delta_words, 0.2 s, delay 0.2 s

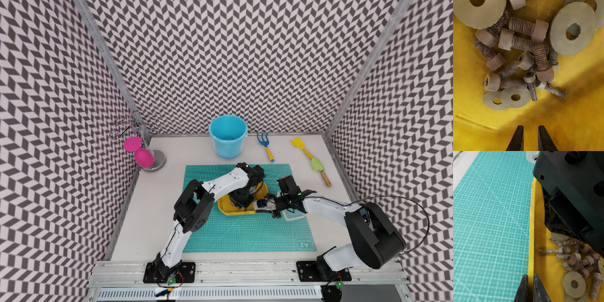R 128 820 313, -79 62 -3, -15 -15 98, 7. L 44 837 342, -10 99 -12, 74 -1 -67, 15. Camera 882, -1 78 63, 100 2 0

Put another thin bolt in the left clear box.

R right 0 tipaway 0 close 4 L right 11 down 6 away 7 tipaway 2 cw 1 tipright 1 open 1
